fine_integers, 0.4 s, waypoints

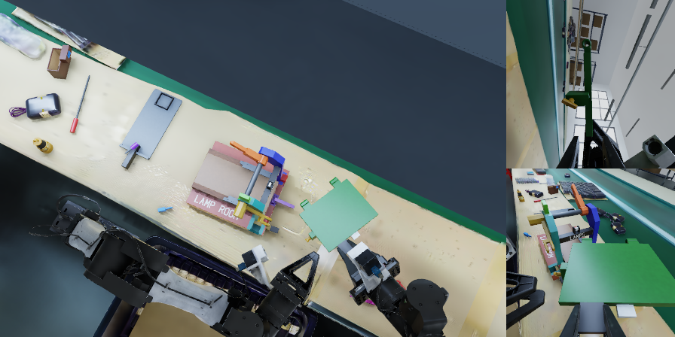R 211 -156 221, 44 80 -41, 89 -44 10, 22. L 165 -106 211, 98 -20 5, -2 18 98, 24. Camera 64 -26 1053, 24 12 -96, 45 -89 0
21097,-15597,22130,-18946,-12700,-13120,2165,16523,-10612,21052,11452,11108,9474,2431

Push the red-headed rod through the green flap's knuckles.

24790,-17141,21023,-17366,-14209,-11877,0,20215,-4797,31065,12716,10280,11307,4034
